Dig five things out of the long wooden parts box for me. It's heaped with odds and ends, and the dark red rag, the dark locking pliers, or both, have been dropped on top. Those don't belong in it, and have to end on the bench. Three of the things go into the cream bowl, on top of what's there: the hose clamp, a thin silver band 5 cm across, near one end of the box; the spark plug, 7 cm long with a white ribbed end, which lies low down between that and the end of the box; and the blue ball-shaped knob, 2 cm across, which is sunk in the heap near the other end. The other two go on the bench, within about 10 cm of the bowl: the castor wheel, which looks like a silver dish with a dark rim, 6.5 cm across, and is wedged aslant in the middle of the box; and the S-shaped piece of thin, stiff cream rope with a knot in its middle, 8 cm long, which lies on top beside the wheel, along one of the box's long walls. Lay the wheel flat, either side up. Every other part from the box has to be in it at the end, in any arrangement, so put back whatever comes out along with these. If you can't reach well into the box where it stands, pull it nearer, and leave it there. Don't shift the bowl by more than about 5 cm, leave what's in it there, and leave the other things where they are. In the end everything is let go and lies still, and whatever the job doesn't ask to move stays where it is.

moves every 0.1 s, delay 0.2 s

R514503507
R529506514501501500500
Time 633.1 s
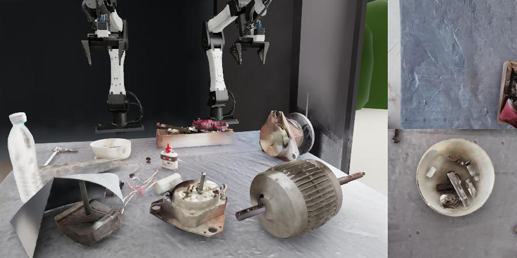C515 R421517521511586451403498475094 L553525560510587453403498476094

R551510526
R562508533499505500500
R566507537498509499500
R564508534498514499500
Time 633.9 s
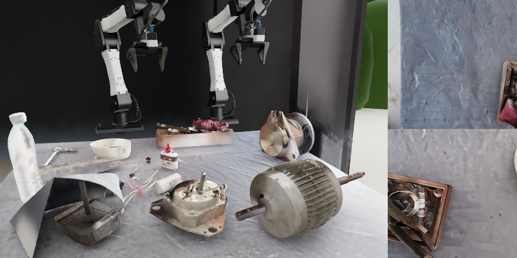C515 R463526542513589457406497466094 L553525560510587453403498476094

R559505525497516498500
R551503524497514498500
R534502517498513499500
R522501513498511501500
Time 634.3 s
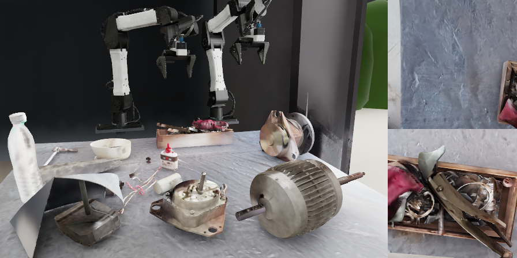C515 R487531552511590457404498473094 L553525560510587453403498476094

R506499506498508502500
R496497502498506503500
R490496500498504504500
R490495500498503504500
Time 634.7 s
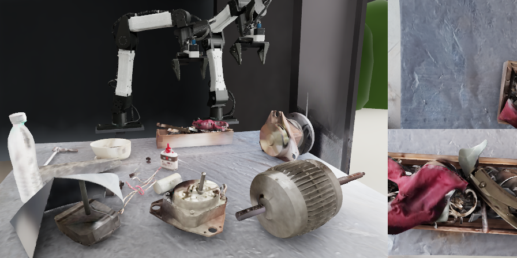C515 R494533556510589456402501480094 L553525560510587453403498476094

R491495500498502504500
R492496500498502504500
R493498500498501504500
R495500500499501503500
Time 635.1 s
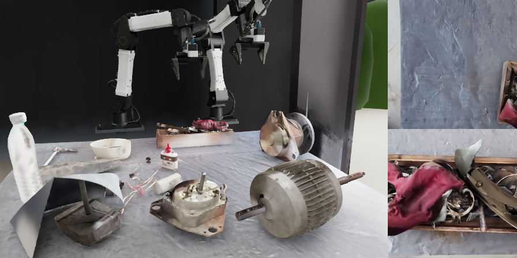C515 R493532556508589455402500482094 L553525560510587453403498476094

R497501500
hold
hold
hold
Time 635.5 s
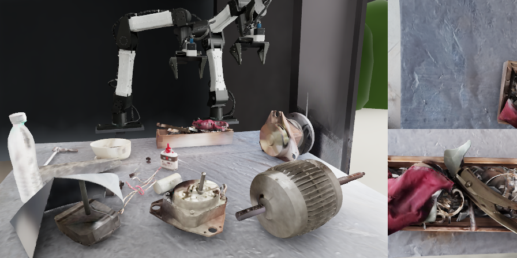C515 R492532556505589454402497483094 L553525560510587453403498476094

hold
R503504500501493501500
R506508499502486503500
R510515498503476506500
R514522497505467508500
R517528497507461509500
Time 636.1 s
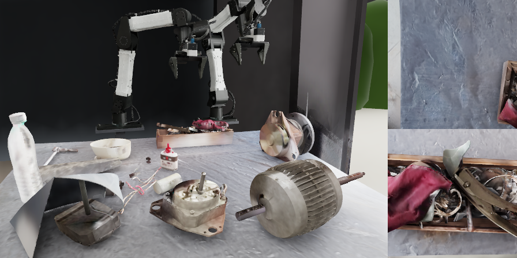C515 R492532556506589455404493475094 L553525560510587453403498476094

R520528494508458508500
R522529495508455508500
R524530496509454508500
R524532497509453508500
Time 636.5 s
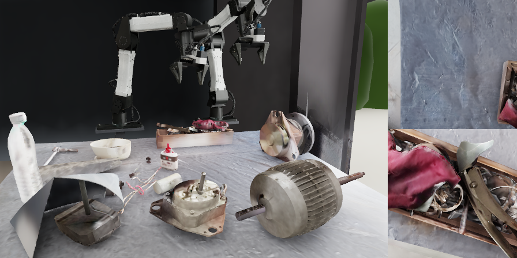C515 R496539554509592463419485443094 L553525560510587453403498476094

R523531497509453508500
R523530497509453507500
R523527498509453506500
R524524497510453505500
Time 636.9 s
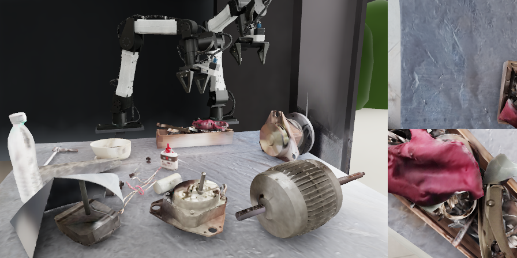C515 R502549553508596475452482414094 L553525560510587453403498476094

R525520496510453504500
R523520496510454504500
R519521498510454505500
R513520500510458506500
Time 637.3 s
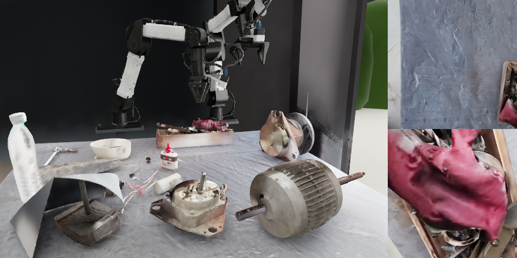C515 R510557552508599485493485401094 L553525560510587453403498476094

R509518501510462507500
R505514502509470505500
R502511502509476504500
R498506503508484503500
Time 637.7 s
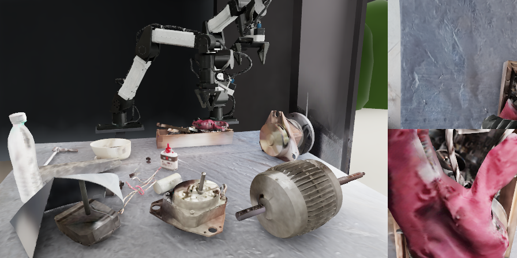C515 R515563553504600491529491405094 L553525560510587453403498476094

R497503503508490501500
R496502503507495500500
R496503503507497500500
R497503503507498499500
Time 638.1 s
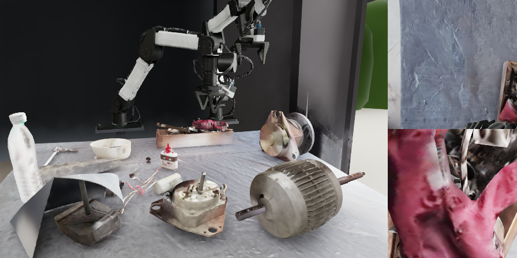C515 R515564553502600493540493409094 L553525560510587453403498476094

R497503503507498499500
R497503503506499500500
R498502504504499500500
R499502505
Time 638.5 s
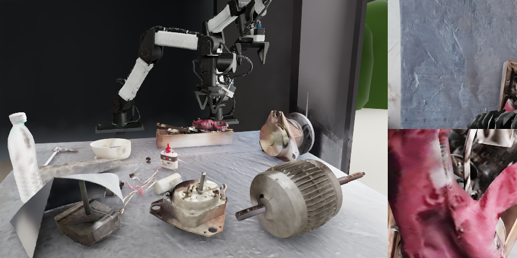C515 R515564553503600497541496409094 L553525560510587453403498476094

R499502503
R499502502
R498502501
R498502501
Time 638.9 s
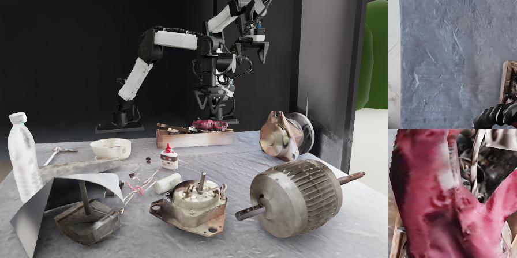C515 R515564554503600499542498409094 L553525560510587453403498476094

hold
hold
hold
R501498499
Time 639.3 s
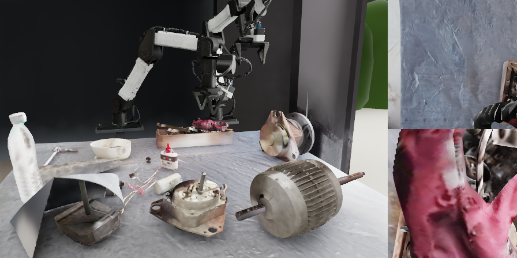C515 R514565554502600500542499409094 L553525560510587453403498476094

R501499499
R501498499
R501499499
R501499499
R501510499
R501522499
R503528498
R508524495498500496500
R513516493497500494500
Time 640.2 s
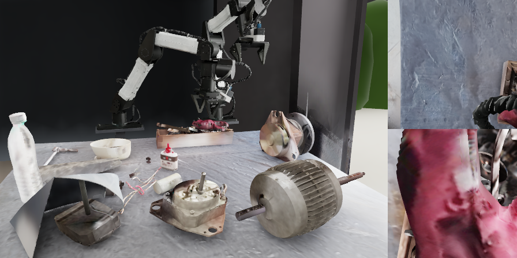C515 R511572555497600502542503409094 L553525560510587453403498476094

R513514494497500494500
R511514495497500495500
R509515496497500495500
R508511496498500496500
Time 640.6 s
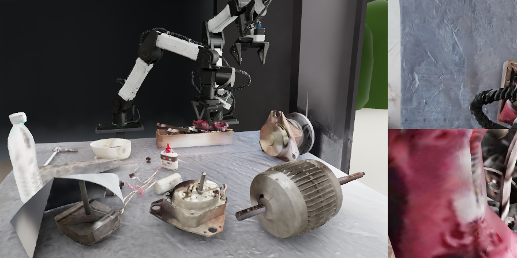C515 R512577555499600501542501409094 L553525560510587453403498476094

R506507498499500497500
R504504499
R504504500
R504504500
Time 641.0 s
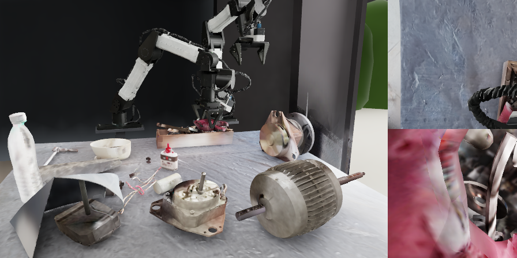C515 R513579554501600499542499409094 L553525560510587453403498476094

R504504501
R503503501
R502502501
hold
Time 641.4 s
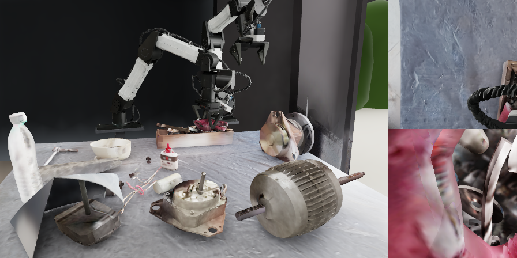C515 R514580553502600498542498409094 L553525560510587453403498476094

hold
hold
hold
R501500500500500500460
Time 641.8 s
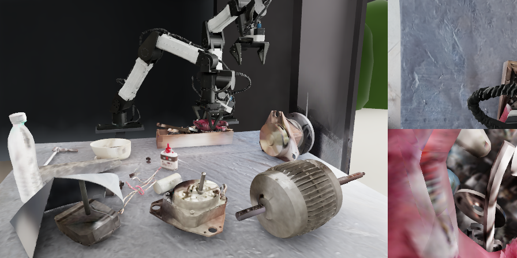C515 R514580554502600499542498409094 L553525560510587453403498476094

R501499499500500500460
R501500499500500500460
R500499499499500500460
R500500499499500500460
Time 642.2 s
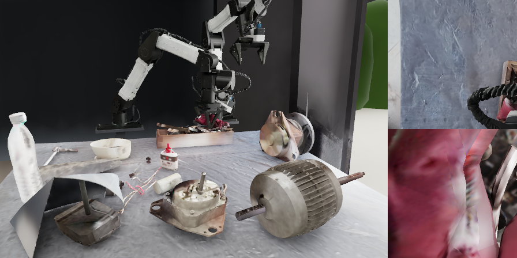C515 R514580554502600500542499409051 L553525560510587453403498476094

R500500499499500500464
R500500498499501500464
R500500499499501500464
R500493499
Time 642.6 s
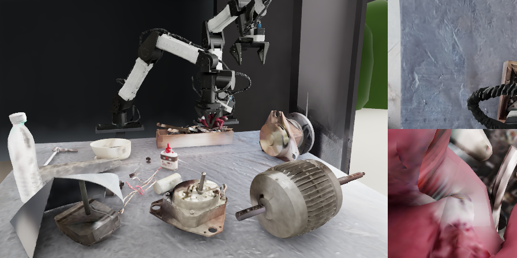C515 R514580554502600500542499409045 L553525560510587453403498476094

R500486499
R500473498
R499461498
R497457500
R492460502501500503490
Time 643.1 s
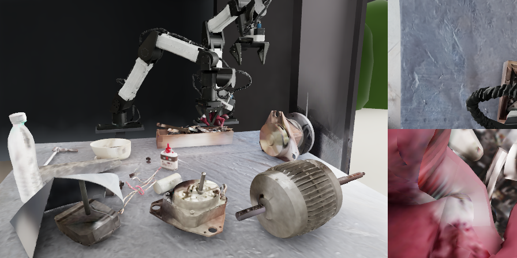C515 R516575553505600498542496409045 L553525560510587453403498476094

R488474504501500505490
R487487504502500506490
R488497505502500506490
R491498503501500505490
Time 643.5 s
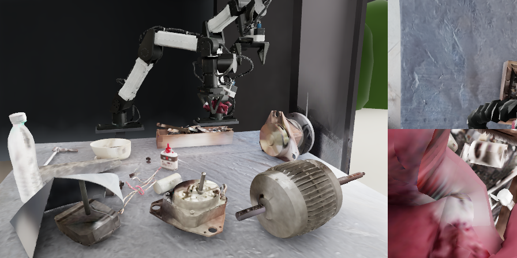C515 R517565553506600498542495409044 L553525560510587453403498476094

R494498502501500503490
R495498501
R496498500
R497499500
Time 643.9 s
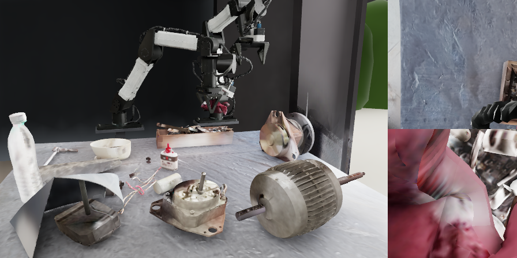C515 R515565553504600499542498409044 L553525560510587453403498476094

hold
hold
hold
hold
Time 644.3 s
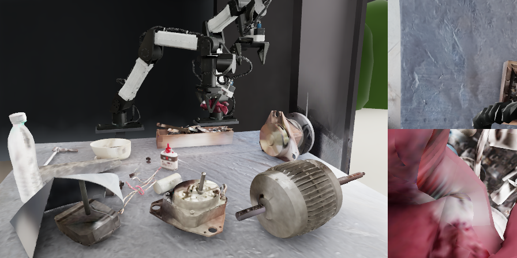C515 R514565554502600499542498409044 L553525560510587453403498476094

hold
hold
hold
hold
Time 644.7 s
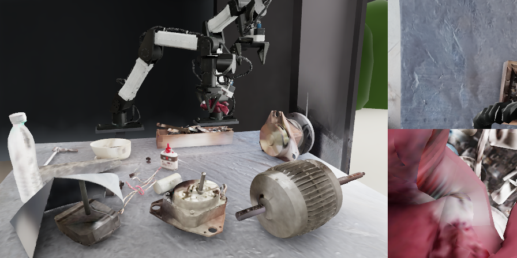C515 R514565554502600499542498409044 L553525560510587453403498476094

hold
hold
hold
hold
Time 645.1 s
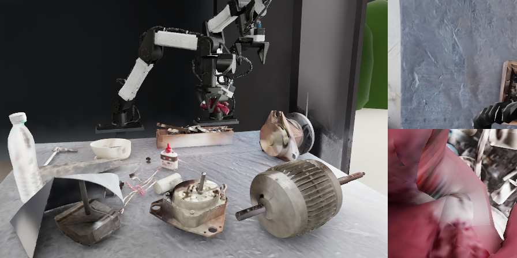C515 R514565554502600499542498409044 L553525560510587453403498476094

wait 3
R505499488499502499490
R511498475499504498490
R519495454497508495490
R522492439496511493490
R521499432494513489490
R520508433493514487490
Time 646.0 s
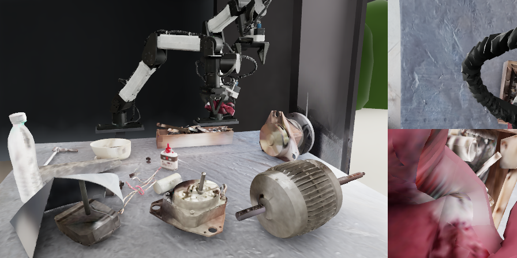C515 R522564542508600496535493407044 L553525560510587453403498476094

R514531450497515493490
R521548459498516494490
R521555474500513497490
R516555485501509499490
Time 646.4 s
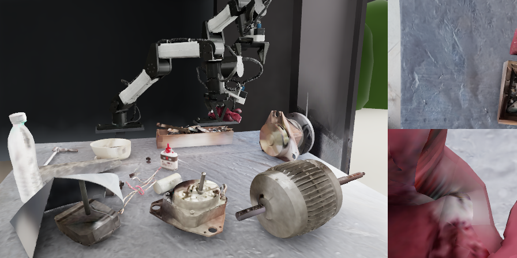C515 R524572524511599492522490403044 L553525560510587453403498476094

R513541489500506499490
R510531491500505499490
R509524492500504499490
R509518492499504498490
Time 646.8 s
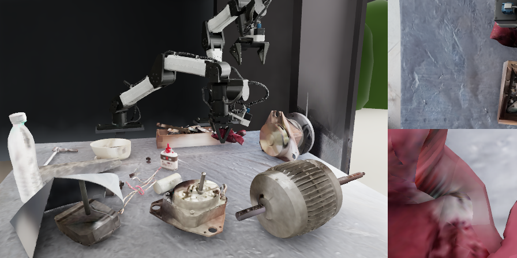C515 R526589522507600495517494402044 L553525560510587453403498476094

R508511493499504498490
R505511495499504498490
R504511495499503499490
R503510496500503499490
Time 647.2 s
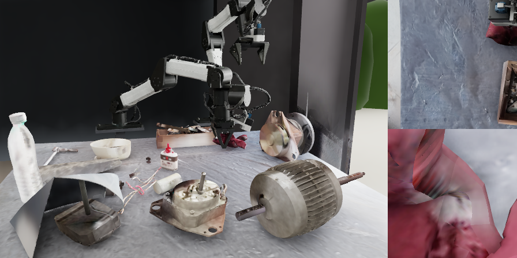C515 R527591521508600495517493402044 L553525560510587453403498476094

R503509496500503499490
R503509496500503499490
R503508496500503499529
R502508497500502499529
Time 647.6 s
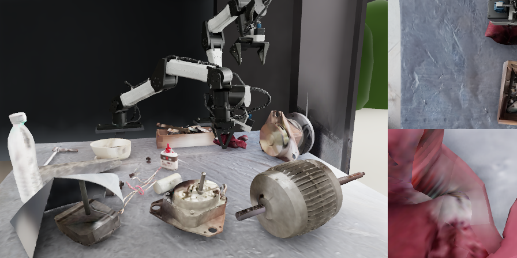C515 R527591521507600495516493401044 L553525560510587453403498476094

R502507497500501499524
R502506496
R501505496
R501505495
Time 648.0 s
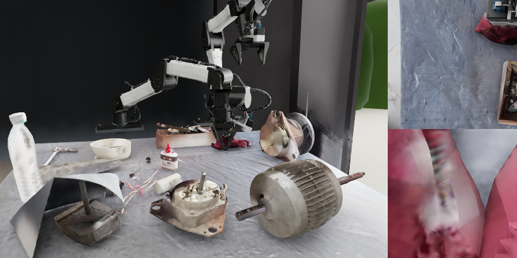C515 R527592522507600495514494401071 L553525560510587453403498476094

R501506495
R501505495
R501505495
R501505496
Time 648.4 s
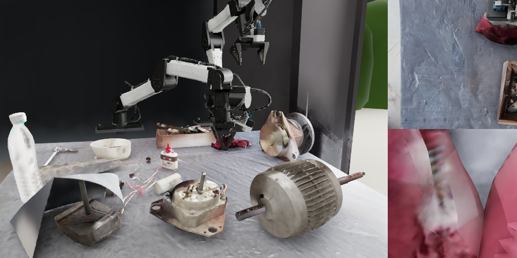C515 R527592522508600495514494401071 L553525560510587453403498476094

R501505496
R501506496
R501505496
R501505496
R501505496
R501505496
R501506496
R501505496
R501506496
R501491495498500498500
R501477495496500496500
R500452496494504493500
R498428498493507490500
R481413509496515494493
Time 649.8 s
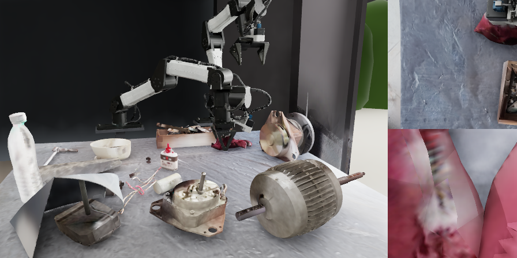C515 R527592522508600495514494401071 L553525560510587453403498476094

R465403521500521498493
R443417537503524502492
R427441548505524504495
R421461552505523504493
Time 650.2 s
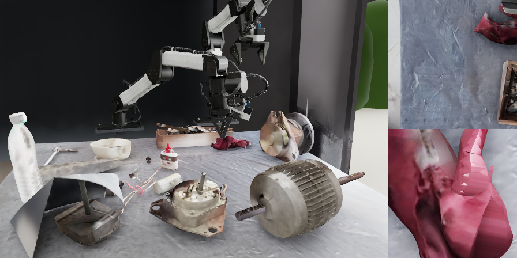C515 R522575524510599492497492400063 L553525560510587453403498476094

R434466544500522499500
R448469534497520496495
R455471530497519495500
R467473523497515495500
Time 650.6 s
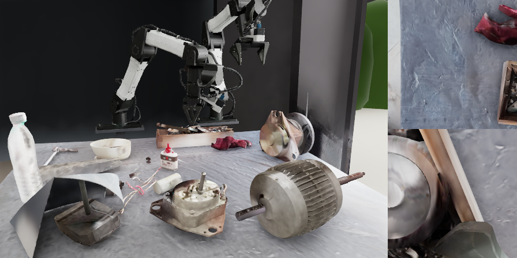C515 R495572540497600499476498403056 L553525560510587453403498476094

R473475518497512495500
R485476511497507495500
R491478507498504496500
R496478504498502496500
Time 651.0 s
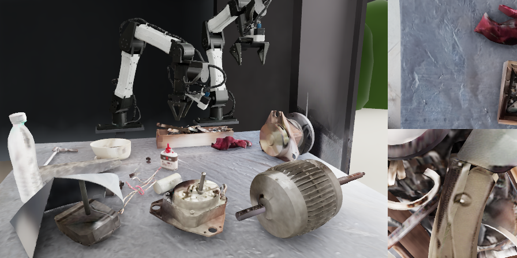C515 R486571545496600499463498407054 L553525560510587453403498476094

R496478504498501496500
R496478504498500496500
R496478504498500496500
R496479504498500496500
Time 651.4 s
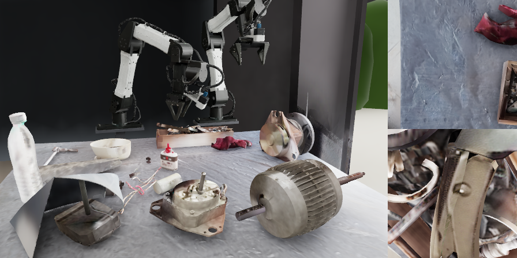C515 R486570545497600499462497408054 L553525560510587453403498476094

R496483504499500497500
R495490504
R496497504
R497501503
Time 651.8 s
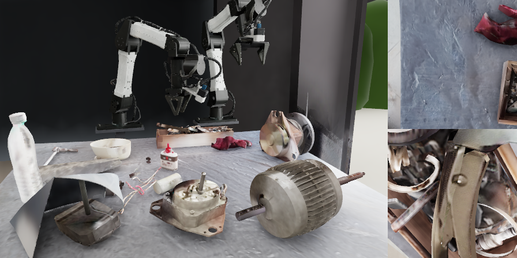C515 R485565545502600495461496408054 L553525560510587453403498476094

R499501502
hold
hold
hold
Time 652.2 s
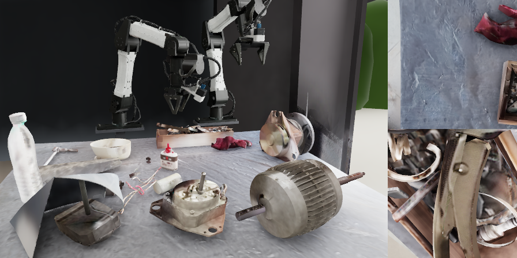C515 R484565546500600496461497408054 L553525560510587453403498476094

hold
R500514500
R499527500
R499538499500500500495
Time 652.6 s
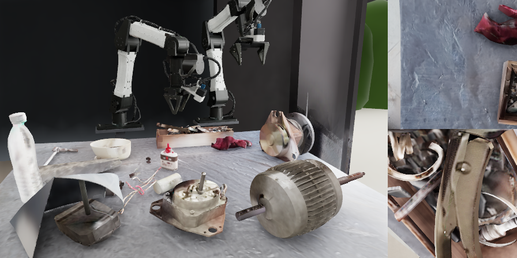C515 R484565546500600497461497408054 L553525560510587453403498476094

R502541497499500499495
R508534493497499497500
R509531493497499496500
R509529493497499497500
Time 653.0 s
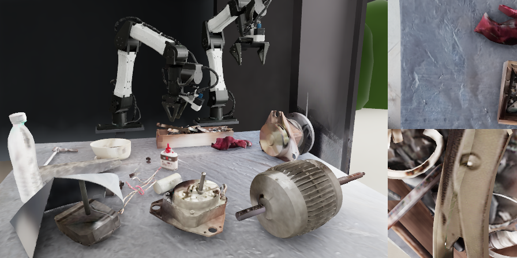C515 R481574548498600499461498408050 L553525560510587453403498476094

R508529494
R507524495
R506519495
R505515496
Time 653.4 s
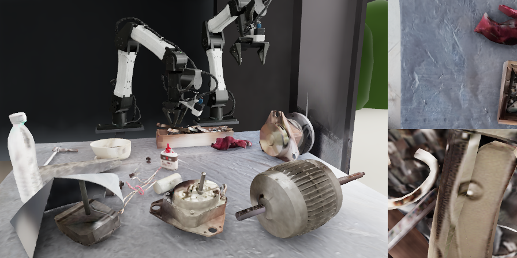C515 R483579547500600497461498408050 L553525560510587453403498476094

R504514497
R503514498
R502514498
R501511499
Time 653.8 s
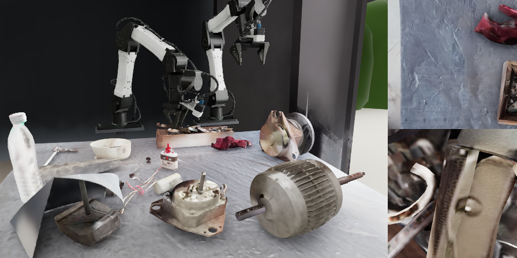C515 R483580546501600497461497408050 L553525560510587453403498476094

R501506499
R501502499
hold
hold
